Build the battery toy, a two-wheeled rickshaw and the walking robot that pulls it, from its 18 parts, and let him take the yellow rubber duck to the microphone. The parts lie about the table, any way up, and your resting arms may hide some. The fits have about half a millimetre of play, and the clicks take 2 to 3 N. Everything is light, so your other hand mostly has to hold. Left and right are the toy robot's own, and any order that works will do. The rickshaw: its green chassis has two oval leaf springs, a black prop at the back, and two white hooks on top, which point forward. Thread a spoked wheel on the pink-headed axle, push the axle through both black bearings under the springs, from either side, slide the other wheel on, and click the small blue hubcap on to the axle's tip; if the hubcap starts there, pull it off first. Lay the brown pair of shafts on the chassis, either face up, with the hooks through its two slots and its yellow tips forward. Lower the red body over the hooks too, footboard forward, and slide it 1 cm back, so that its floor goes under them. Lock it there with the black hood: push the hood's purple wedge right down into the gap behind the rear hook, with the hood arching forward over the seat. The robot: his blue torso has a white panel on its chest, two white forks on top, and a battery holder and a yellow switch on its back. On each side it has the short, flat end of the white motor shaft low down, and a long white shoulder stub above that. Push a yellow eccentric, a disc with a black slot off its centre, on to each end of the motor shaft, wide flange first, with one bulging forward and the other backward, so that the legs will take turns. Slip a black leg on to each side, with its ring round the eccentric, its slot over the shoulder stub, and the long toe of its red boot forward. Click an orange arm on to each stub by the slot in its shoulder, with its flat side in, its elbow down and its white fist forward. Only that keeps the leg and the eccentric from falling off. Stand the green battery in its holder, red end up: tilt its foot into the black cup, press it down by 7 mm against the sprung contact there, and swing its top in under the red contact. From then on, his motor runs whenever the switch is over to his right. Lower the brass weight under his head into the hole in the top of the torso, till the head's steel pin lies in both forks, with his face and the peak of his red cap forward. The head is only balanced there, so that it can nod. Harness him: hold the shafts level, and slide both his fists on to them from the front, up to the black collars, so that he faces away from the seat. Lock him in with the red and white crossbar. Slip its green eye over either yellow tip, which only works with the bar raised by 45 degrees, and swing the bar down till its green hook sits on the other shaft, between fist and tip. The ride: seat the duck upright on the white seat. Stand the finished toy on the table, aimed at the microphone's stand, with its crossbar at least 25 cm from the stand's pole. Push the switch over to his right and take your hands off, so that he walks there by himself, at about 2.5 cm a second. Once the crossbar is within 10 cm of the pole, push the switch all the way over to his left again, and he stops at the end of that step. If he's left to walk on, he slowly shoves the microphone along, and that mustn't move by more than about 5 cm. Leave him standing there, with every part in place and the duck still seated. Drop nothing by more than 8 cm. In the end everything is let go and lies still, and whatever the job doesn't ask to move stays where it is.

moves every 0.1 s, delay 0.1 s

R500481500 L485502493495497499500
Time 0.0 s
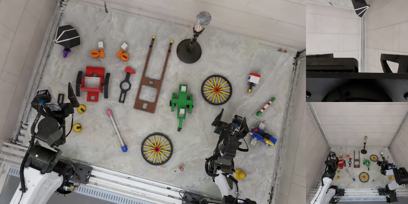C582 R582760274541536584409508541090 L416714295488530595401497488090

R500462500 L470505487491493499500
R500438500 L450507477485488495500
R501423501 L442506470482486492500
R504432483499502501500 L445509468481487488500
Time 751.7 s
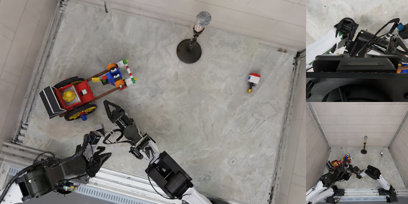C582 R450764285433501575501600500030 L458728238563574524431540561029

R503481497
R503481497
R503481497
R503481497
R503483498
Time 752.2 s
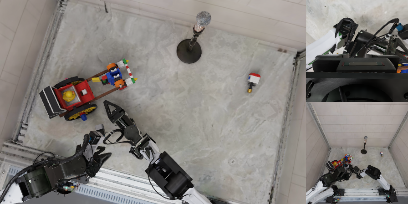C582 R450762285433500575501600500030 L458728238563574524431540561029

R502489499
hold
R501506499
R501506499
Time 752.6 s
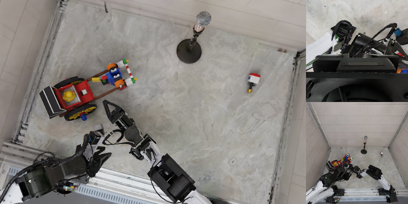C582 R450757285433497575498600503030 L458728238563574524431540561029

R501506500
R501506500
R501506500
R501506500
R501505500
R501506500
R501505500
R501505500
R518507501495504501500
R535509502490507503500
R559508504484512507500
R576501509481517512500
R586498513479521515500
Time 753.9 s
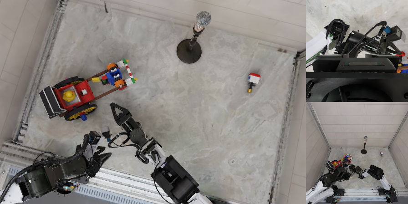C582 R460762282437506578498600491030 L458728238563574524431540561029

R587501512478522516500
R585507510477522517500
R584513508476522518500
R584516507476523519500
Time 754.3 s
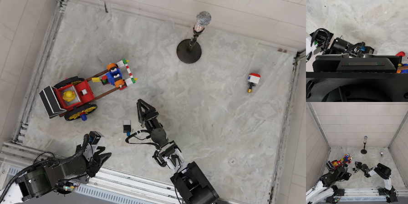C582 R488759286455514588480595474030 L458728238563574524431540561029

R584517505476523520500
R583517504477524521500
R583518502478524522500
R581520501479524523500
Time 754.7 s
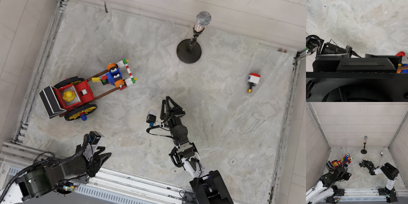C582 R515760288475526593455582465030 L458728238563574524431540561029

R580522500479523524500
R579522499480524525505
R578521498480524526505
R576519499482525527500
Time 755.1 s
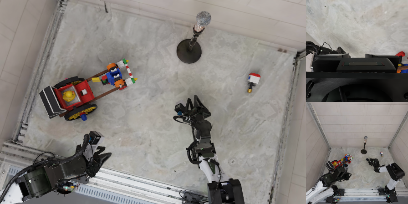C582 R543763290495538592429564470033 L458728238563574524431540561029

R575515501484525528500
R575513503487526529500
R575514502488527529500
R573517502488527529500
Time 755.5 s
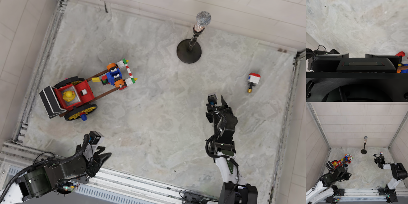C582 R570764292511550586409541488034 L458728238563574524431540561029

R571523501487527529500
R564528498487525528500
R558528496489524527500
R543530500491519522500
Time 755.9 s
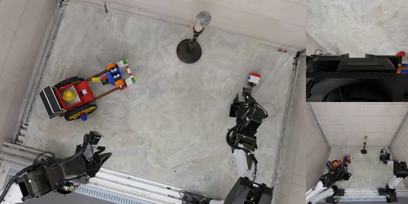C582 R593763294521557579403520512034 L458728238563574524431540561029

R533531504492515518500
R518531509494508513500
R509530510495504509500
R503523507496502506500
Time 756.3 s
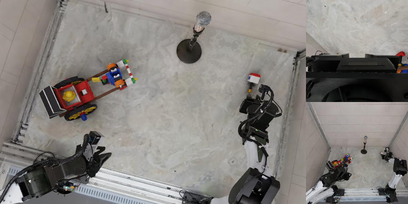C582 R606769296525566571404505529034 L458728238563574524431540561029

R501517504497501504500
R502511502498500503500
R502510502
R502510502
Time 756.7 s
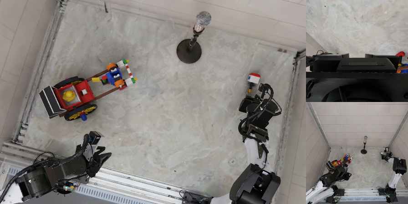C582 R607771297524567570405503530034 L458728238563574524431540561029

R501509502
R502510502
R502509502
R502509502
R502510502
R502510502
R502510502
R501509503
R501509503
R501509502
R501509500
R501509500
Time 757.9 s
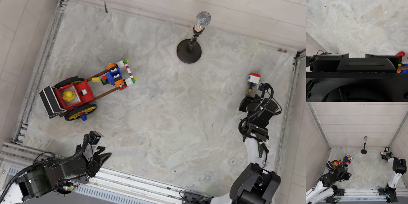C582 R607772298524567570405503530034 L458728238563574524431540561029

R500509500
R500509500
R500509500
R501509500
R501509500
R500507500
R500505501
R501504501
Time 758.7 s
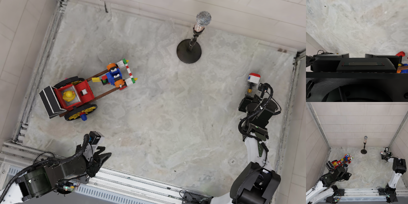C582 R607773298523568570404502529034 L458728238563574524431540561029

R501503501
R502508506
R503512510499501501500
R504515512
R503513508
R503509507
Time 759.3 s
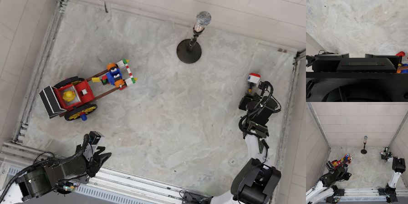C582 R608776300523569569405501530034 L458728238563574524431540561029

R503506508
R504506509
R504507509
R503508509
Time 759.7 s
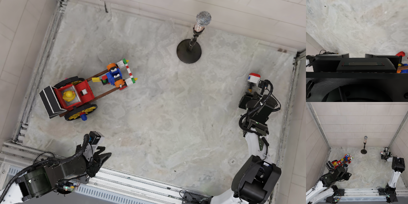C582 R608777301522569569405501530034 L458728238563574524431540561029

R503507509
R502505508
R502503506
R501502505
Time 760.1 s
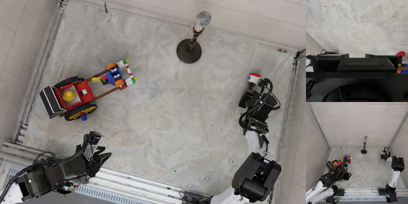C582 R609779303522570568405501530034 L458728238563574524431540561029

R501501504
R502502504
R502502504
R501502504
R501502504
R501502504
R502502504
R502502504
R501502503
R501501503
R501501503
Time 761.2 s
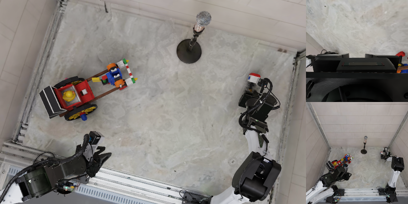C582 R609779303522569569405501530034 L458728238563574524431540561029

R501501502
R501501502
R501502502
R501501502
R501501502
R501502502
R501501502
R501501502
R501501502
R501501502
R501502502
R501501502
R501501502
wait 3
